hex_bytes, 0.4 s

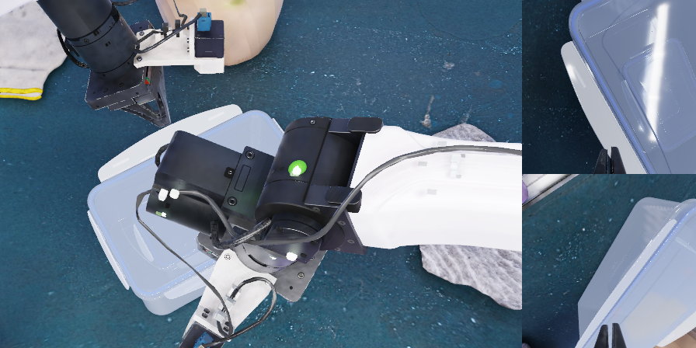R -10 605 263, -16 95 28, -85 -28 45, 0. L -112 610 433, 37 92 -14, 3 -16 -99, 0. Camera 731, 0 86 50, 100 0 0

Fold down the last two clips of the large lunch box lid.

801806805800800800FFF7FD7F97FB800800800FFF
